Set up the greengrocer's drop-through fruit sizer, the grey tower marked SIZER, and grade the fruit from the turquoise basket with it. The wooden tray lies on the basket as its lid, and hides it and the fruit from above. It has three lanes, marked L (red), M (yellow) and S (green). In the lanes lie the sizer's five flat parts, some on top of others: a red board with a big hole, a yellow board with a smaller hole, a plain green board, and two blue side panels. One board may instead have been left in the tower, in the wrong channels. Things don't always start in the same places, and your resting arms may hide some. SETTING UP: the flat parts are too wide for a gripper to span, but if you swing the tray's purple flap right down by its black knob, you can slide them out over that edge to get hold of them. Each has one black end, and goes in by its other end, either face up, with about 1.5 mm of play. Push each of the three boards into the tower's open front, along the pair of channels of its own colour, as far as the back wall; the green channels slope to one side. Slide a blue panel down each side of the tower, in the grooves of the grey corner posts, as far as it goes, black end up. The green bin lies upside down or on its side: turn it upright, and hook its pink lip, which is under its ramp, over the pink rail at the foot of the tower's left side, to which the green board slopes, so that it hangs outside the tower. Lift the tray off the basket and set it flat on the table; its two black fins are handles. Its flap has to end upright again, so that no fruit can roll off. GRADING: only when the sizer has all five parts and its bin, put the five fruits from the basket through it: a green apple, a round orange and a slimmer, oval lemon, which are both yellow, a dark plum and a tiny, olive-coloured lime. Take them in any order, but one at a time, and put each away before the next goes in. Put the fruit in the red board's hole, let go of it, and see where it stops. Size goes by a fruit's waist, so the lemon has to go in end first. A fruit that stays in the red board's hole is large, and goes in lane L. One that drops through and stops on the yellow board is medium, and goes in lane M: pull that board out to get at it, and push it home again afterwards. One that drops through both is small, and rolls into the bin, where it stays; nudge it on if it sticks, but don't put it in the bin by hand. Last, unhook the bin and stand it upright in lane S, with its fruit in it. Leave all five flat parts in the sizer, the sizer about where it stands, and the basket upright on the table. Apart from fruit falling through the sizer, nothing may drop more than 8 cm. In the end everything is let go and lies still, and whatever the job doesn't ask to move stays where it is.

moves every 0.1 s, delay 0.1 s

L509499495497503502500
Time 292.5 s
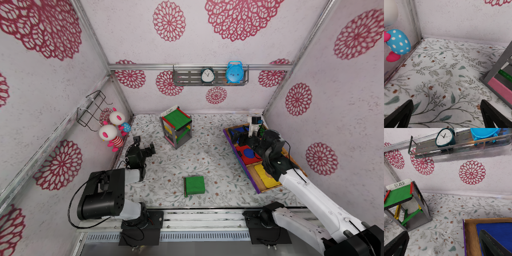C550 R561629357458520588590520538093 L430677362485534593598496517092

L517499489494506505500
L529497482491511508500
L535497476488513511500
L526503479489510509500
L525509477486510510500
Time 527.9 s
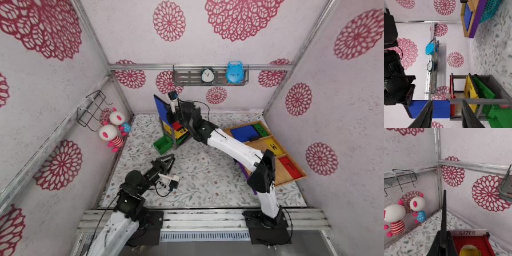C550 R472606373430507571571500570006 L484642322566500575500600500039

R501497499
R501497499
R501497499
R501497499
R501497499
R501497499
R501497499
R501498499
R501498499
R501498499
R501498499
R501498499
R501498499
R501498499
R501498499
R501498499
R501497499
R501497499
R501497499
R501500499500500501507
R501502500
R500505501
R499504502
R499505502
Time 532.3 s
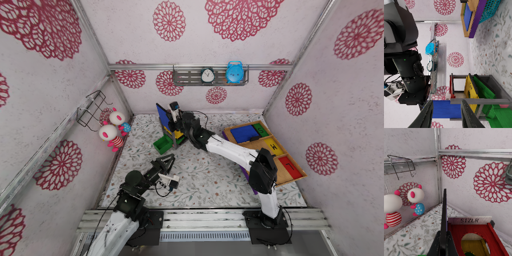C550 R472621373430508571571499570006 L484642322566500575500600500039

R498510502
R498510502
R498510502
R498511502
R498512502
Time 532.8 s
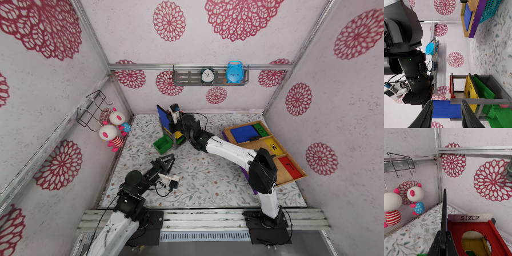C550 R472623373430507571571499571006 L484642322566500575500600500039

R498510502
R497510502
R497512502
R497514502
R497516502
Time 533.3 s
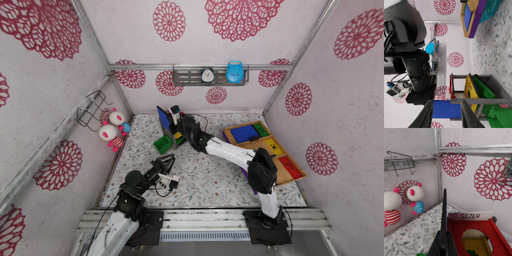C550 R472625372430506571571499571006 L484642322566500575500600500039

R497517503
R497520503
R497523503
R497523503
R497526503
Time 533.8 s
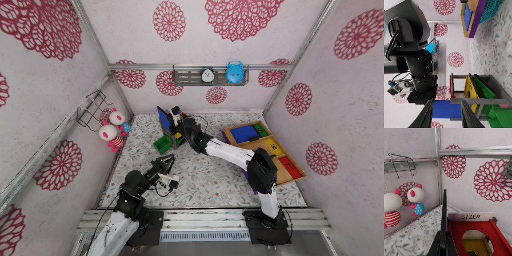C550 R472626372429503571571500571006 L484642322566500575500600500039

R496529503498500498500
R496532503497500498500
R496535503497500497500
R496537504496500496500
R496540504496500495500
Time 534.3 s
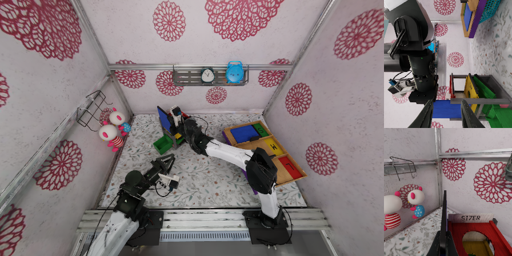C550 R472626372429499571571500571006 L484642322566500575500600500039

R495543504495500495500
R495543504495500494500
R495543505494500494500
R495543505494501493500
R495543505494501493500
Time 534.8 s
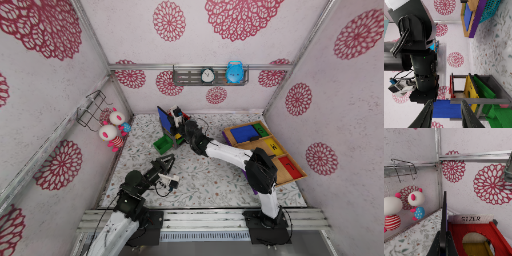C550 R473626372429497571571500571006 L484642322566500575500600500039

R494543505493500493500
R494543505493500493500
R494543505493500493500
R495543505494500493500
R494543505494500493500
R494540505493500493500
R494537506493501493500
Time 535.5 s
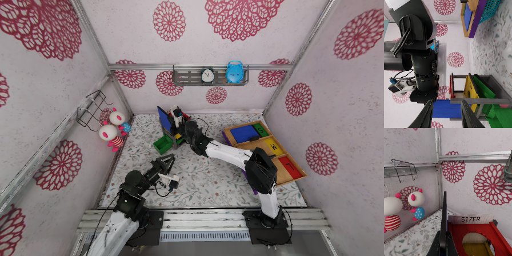C550 R473626372429497571571500571006 L484642322566500575500600500039

R493534506493500492500
R493531506493500492500
R492528507493500492500
R493525506493501492500
R493525506493501493500
R493525506494501494500
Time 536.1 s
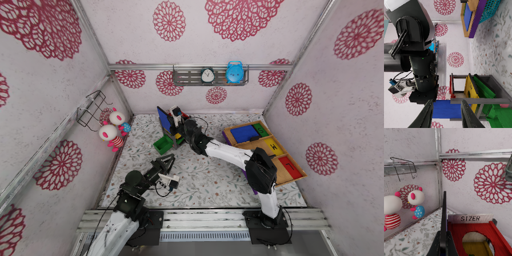C550 R472626372429499571571500571006 L484642322566500575500600500039

R493525507495501494500
R494528506495501495500
R494531505496501496500
R495531505497501497500
R496532504497501498500
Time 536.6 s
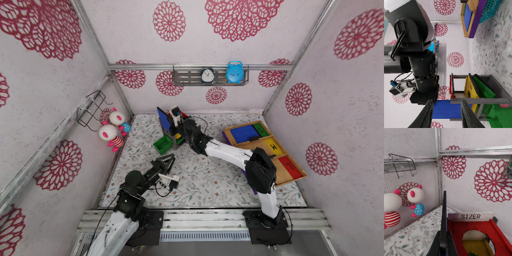C550 R472627372429502571571500571006 L484642322566500575500600500039

R497533503
R497532503498500498500
R496530504498500498500
R496529504497501497500
R496529505496501497500
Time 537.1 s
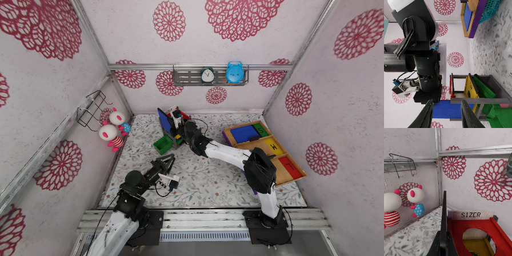C550 R472629372429500571571500571006 L484642322566500575500600500039

R496529505496501496500
R496529505496501496500
R496529504496501496500
R496529504496500496500
R497522503497500497500
R500500500500500500500
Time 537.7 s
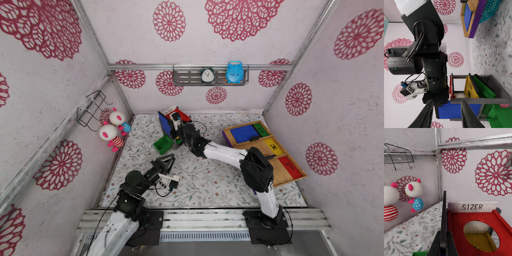C550 R471635373430503571571499571006 L484642322566500575500600500039

R500500500
hold
hold
R500500500500500500537
R500500500500500500537
R500499500500500500520
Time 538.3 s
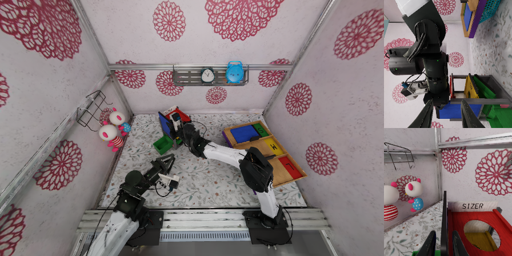C550 R471636373429504571571499571033 L484642322566500575500600500039

R501498501
R501497501
R501497501
R504486498 L511505507500501500500
R507475494 L522509514500502500500
R513467488 L532515520500503500500
R519456482 L535513522502502499500
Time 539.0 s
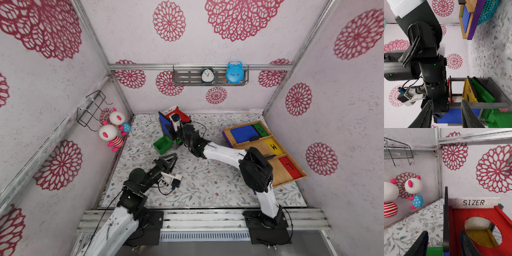C550 R471638372430507571571499571043 L488645325568503573498600497039

R523447478503500504500 L531502521506501497500
R531447478502501504500 L530493521509501495500
R538456479500501503500 L531488522510501494500
R542468481498502501500 L534484522511502493500
R544480490495502500500 L536482523511502493500
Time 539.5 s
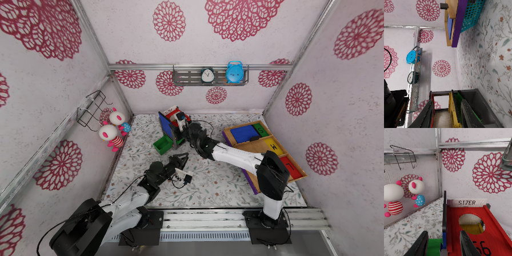C550 R479630366430508571571499571043 L500658332570511570494599490039

R548487501493504499500 L537483523510503493500
R551494507492504498500 L537488523509503494500
R551497506491504498500 L537493522507503495500
R549497503490503498500 L538497521506503496500
R547495501491502498500 L538499520505503496500
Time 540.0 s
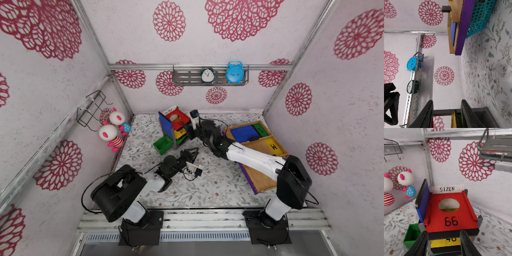C550 R498631367436520574576501565043 L515661343574506567496600496039

R547495501491502498500 L538502521504504497500
R547497501491502498500 L538505521503504498500
R546499501490502498500 L538507520503504498500
R546500500490502498500 L539509519502504498500
R546500499490501498500 L539512518502504499500
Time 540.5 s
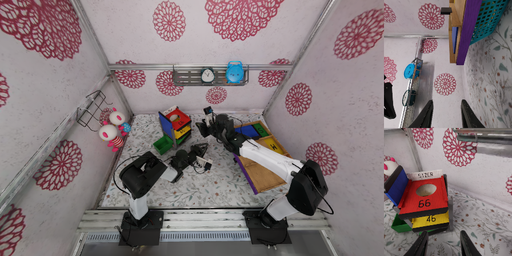C550 R516634371442533574580505560043 L529664352576502565499600499039

R546500498490501498500 L539513518501504499500
R545499498490501497460 L539513519501504500500
R544500498491501497460 L540514519500504500500
R543498498491501496481 L540516519500504501500
R543493498493500497500 L541517519498504502500
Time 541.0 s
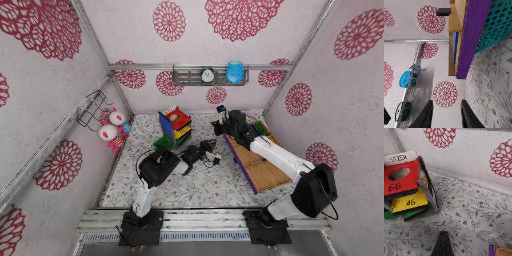C550 R535641375449549571584510554000 L543666362578498562501600502039

R542489499494500497500 L541517519498503503500
R541486500495500497500 L541515520497502503500
R541487500494500497500 L529515512497502503500
R540490500494499497500 L517517504496501504500
R541495501492499496500 L508519499496501505500
